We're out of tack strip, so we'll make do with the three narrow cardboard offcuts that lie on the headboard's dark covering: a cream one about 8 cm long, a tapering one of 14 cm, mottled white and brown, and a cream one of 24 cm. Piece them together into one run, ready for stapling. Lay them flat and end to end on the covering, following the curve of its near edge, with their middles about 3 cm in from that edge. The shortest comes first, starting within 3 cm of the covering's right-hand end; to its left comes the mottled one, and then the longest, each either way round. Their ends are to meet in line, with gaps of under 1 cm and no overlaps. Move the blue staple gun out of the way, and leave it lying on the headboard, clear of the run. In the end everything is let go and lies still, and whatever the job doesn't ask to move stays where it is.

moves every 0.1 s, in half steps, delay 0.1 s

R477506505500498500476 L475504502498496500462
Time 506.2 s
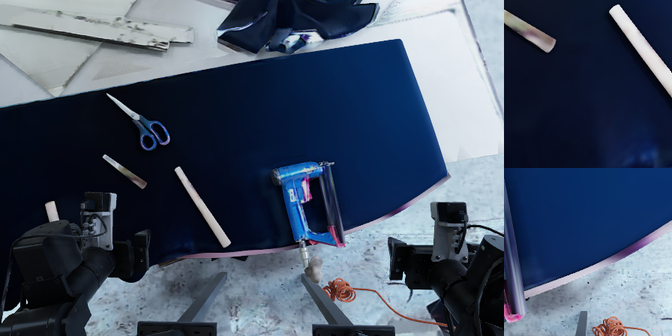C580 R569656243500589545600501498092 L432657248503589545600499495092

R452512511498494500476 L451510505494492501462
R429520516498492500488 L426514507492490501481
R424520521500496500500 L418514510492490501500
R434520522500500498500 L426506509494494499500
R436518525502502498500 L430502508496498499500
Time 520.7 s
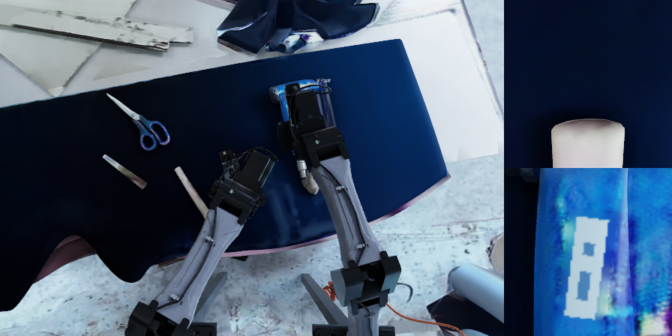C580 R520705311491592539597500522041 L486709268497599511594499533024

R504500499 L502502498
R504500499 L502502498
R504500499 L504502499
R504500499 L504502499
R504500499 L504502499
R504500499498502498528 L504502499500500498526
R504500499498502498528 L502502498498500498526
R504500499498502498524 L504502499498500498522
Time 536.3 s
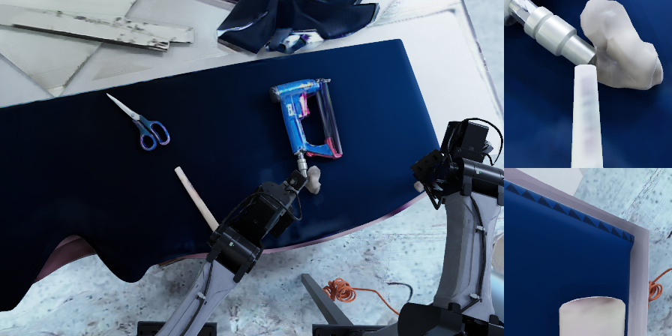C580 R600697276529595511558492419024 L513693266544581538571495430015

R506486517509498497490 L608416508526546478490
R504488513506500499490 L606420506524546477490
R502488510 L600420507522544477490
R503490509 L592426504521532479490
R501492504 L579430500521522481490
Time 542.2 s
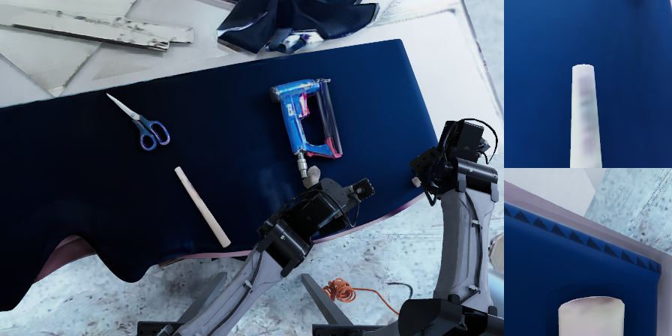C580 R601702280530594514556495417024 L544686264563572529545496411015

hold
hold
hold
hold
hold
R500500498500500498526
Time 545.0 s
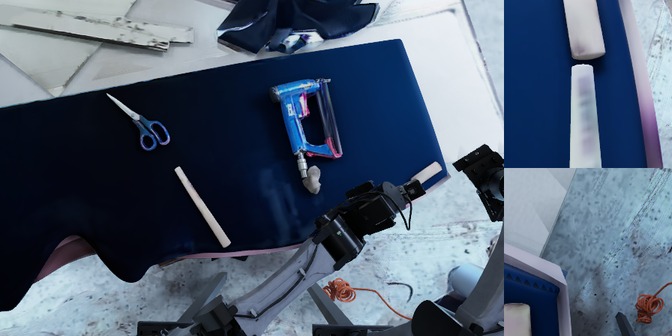C580 R616678272530594517554498416091 L571692265564571529543497410015

R498480490501494504500 L523528497
R498480490501494504500 L521524497
R496478489501494504500 L520522499
R496478489501494504500 L520520501
R496478489501494504500 L520522501
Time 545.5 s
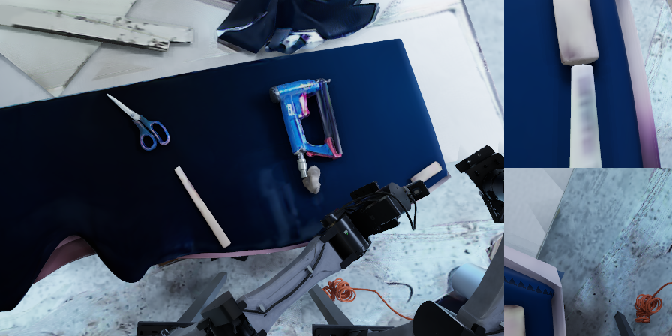C580 R617678271530594517555498416091 L574695265564572528543497410015

R495476491501494504500 L516520498
R493476493501494504500 L512516498
R493476495504494503500 L510512498
R493482495501494504500 L508510499
R493484495501496504500 L508510499
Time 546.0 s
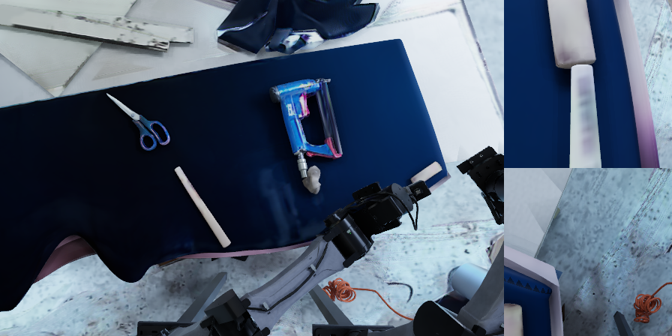C580 R617677271529594517555498417091 L575697265564572528543497410015

R493482495 L508510499
R496490497 L508508499
R497498495 L506506499
hold
hold
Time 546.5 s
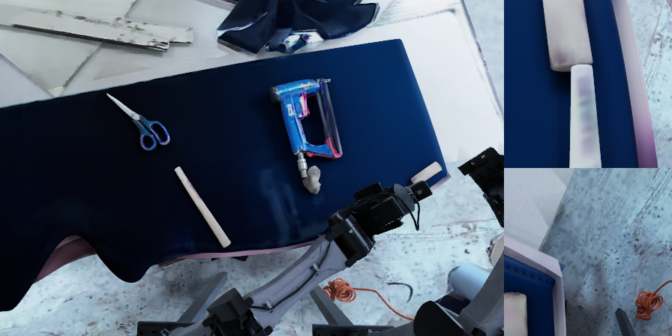C580 R617675270528594518556499417091 L576698265563572528544497410015

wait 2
L499510504
L499518506
L499524508
L499524508
L499526510
L500528512500498500490
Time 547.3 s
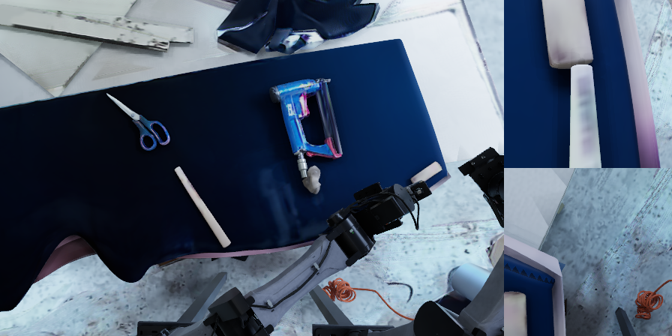C580 R617675270527595518556499417091 L577699265563572528544497410015

L500530512
L498534512
L496528512
L497520510
L497518510
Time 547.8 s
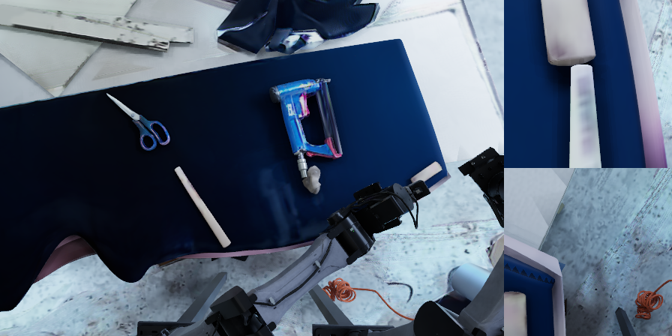C580 R617675270527595518556499417091 L577702265563573528544497410015

L495518509
L495516509
L495518509
R502496502 L495512505
R500496502 L497506504
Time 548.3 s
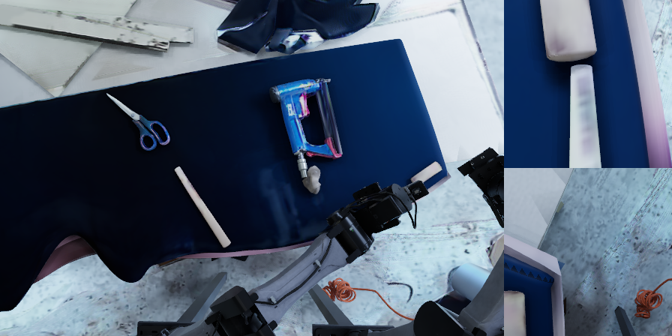C580 R616676270527595517556499417091 L577703265563572528544497410015

R500496502 L495504503
R502496502 L494504501
R502496502 L494502501
R502496502 L494502501
L494502501
R502496502 L494502501
L494502501
L494502501
L494502499
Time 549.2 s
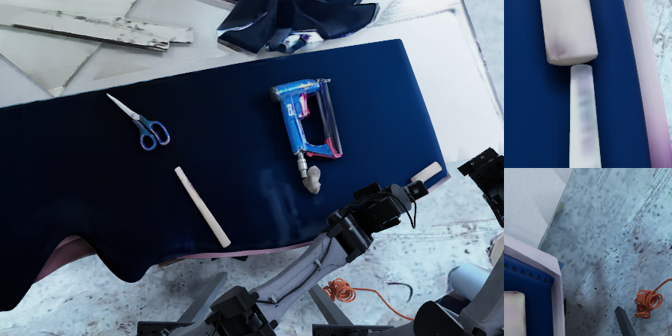C580 R617675270527595518556499417091 L578704266564572529544497410015

L496502499
L496500499
L496500497
L496502497
L496502497500500500525
L496502497500500500525
L496502497500500502520
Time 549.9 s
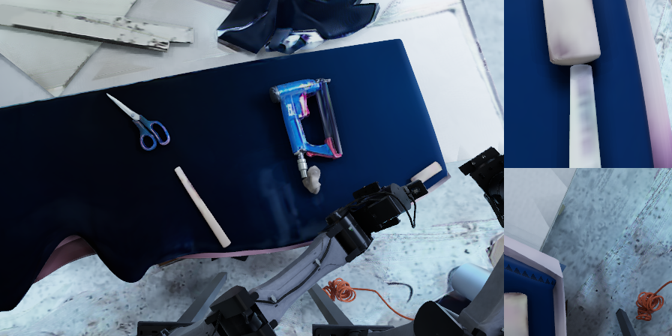C580 R617675270528594518556500417091 L578704266564571529544497410029

L496502499
L496502499
L496502499
L496458499
L496414499
L473400502500492502500
L458408508502484498500
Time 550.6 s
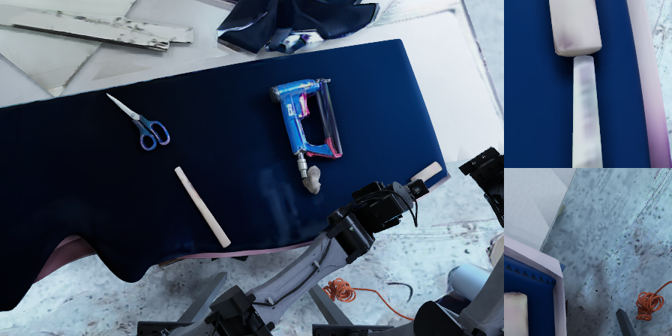C580 R617675270528594518556500417091 L576698266561574528545497411039

L445446502498482502500
L433442504498474502511
L432420510503468496511
L444412510507470493506
L442414511507466491500
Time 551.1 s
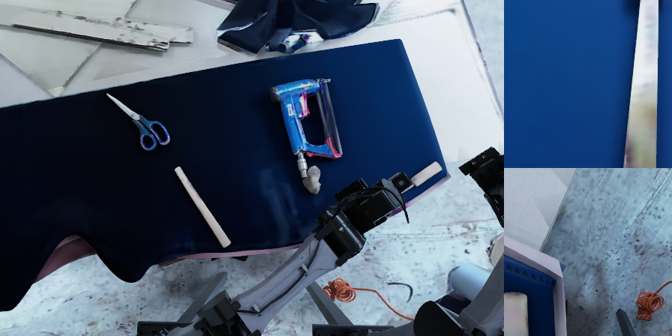C580 R617675270528594518556500417091 L562697266549581531557497418050

L435424513507462493500
L442436511505466495500
L437438513505464495500
L431438514505462495500
L440442511505466495500
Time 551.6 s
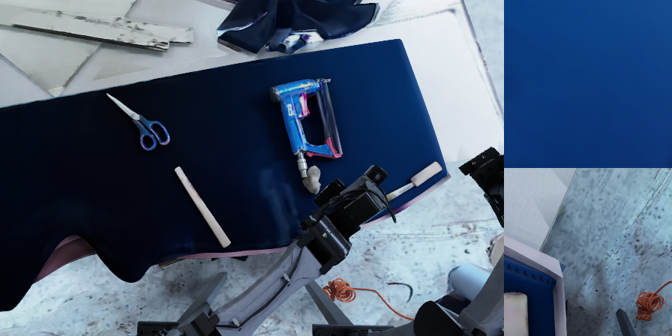C580 R617675270528594518556500417091 L548693268537584539573499432050

L435438513503464492500
L431440512503462492500
L436448509503466494500
L432448510503464494500
L428450509503462494500
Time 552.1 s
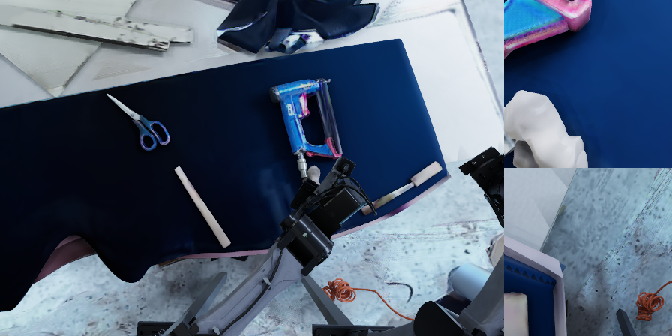C580 R617675270528594518556500417091 L532691270524587542587500450050

L436454507503466494500
L432454508503464494500
L428454507501462494500
L436456507503466494500
L430458508501464496500
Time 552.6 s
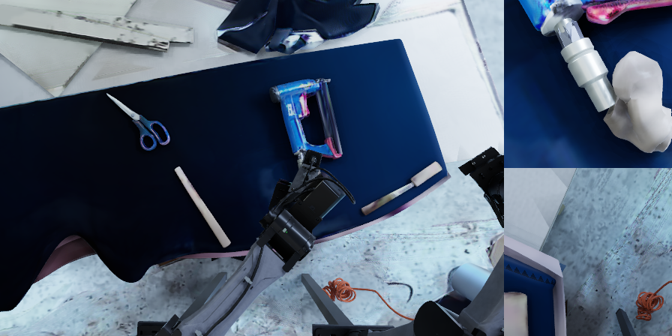C580 R617675270528594518556499417091 L517690271512590542596501470050

L424460505501462496500
L435462504501466496500
L429462503501464494500
L425464503501462494500
L435464502503468494500
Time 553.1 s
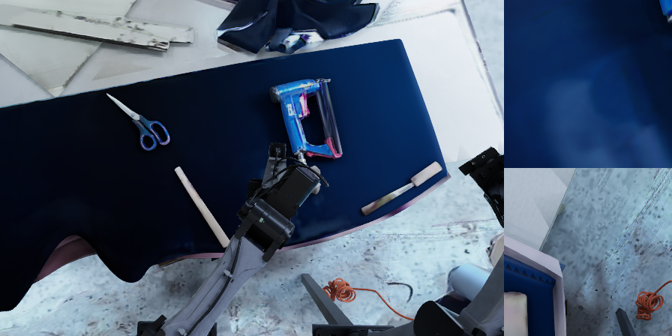C580 R617675270528594518556499417091 L502689272501593538600502493050

L429466503501466496500
L427468503501464496500
L435470502501468496500
L431470502501466494500
L427470501501464494500
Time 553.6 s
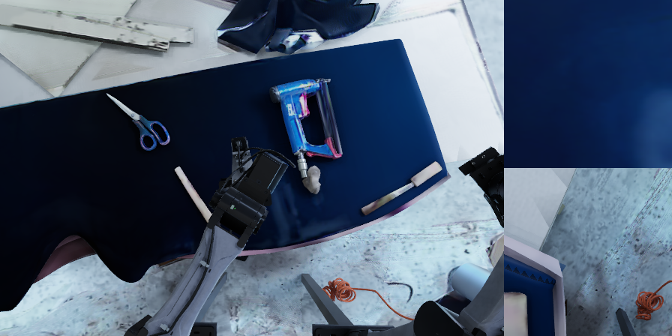C580 R617675270528594518556499417091 L485689274492595531598503517050

L437470501501468494500
L433474500501466492500
L431476500499466492500
L443476500501470492500
L439478499500468490500
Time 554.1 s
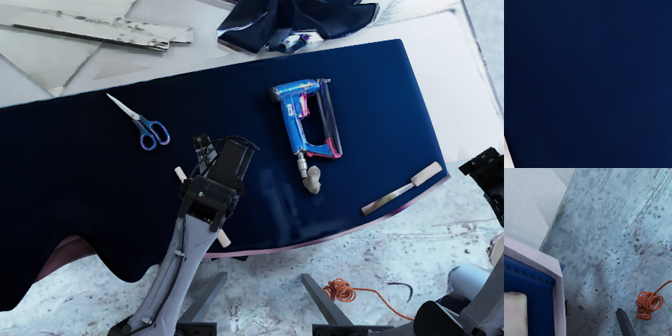C580 R617675270528594518556499417091 L470690275486596524592504538050

L444482498500470488500
L450484499500472488500
L458490500502480488500
L474494498501490490500
L484496500503498490500
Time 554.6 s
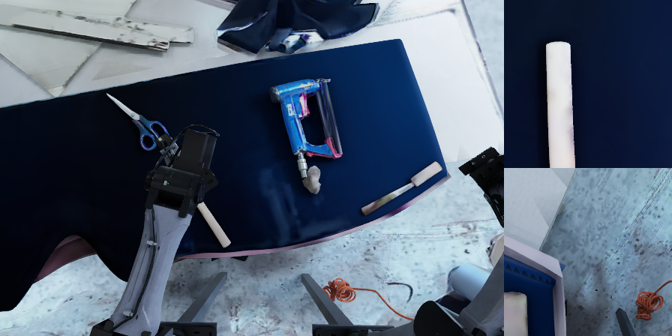C580 R617675270528594518556499417091 L456691275483597517583505555050

L489492504507502491500
L495488507511504492500
L498480514513506492500
L501476518516506490500
L503476521518506491500
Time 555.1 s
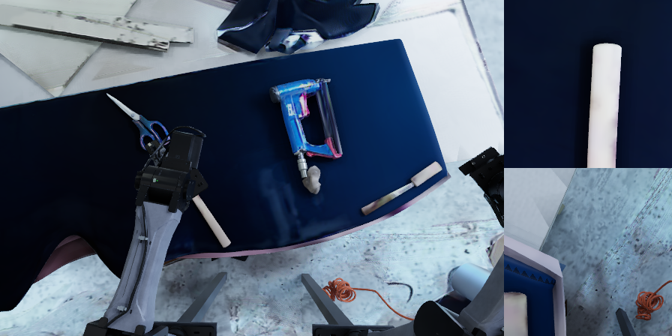C580 R617675270528594518556499417091 L450695273482598511581508558050

L501478518517506492500
L503478519515508492500
L509474522515508492500
L513472522517508492500
L517472521515508492500
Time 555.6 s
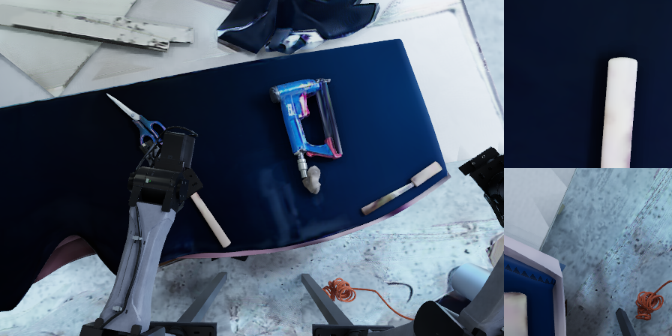C580 R617675270528594518556499417091 L448696273483598511581507558050

L517472519515508492500
L517472519515506492500
L517472519515506492500
L516474517515506494500
L512480512511504496500
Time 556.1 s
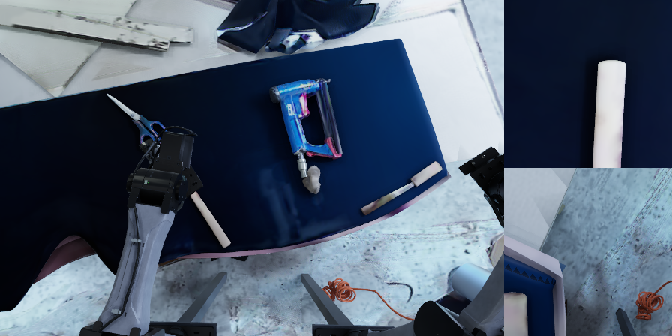C580 R617675270528594518556499417091 L449694274485598516582503557050

L509488509507504497500
L505498505
L503500505
hold
hold
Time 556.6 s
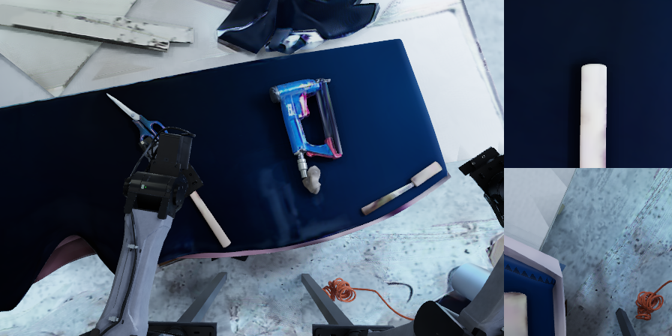C580 R617675270528594518556499417091 L449692275487597519583500556050

hold
L502530502
L502552502
L502558498
L503556496
L506546503502502500500
L506546501
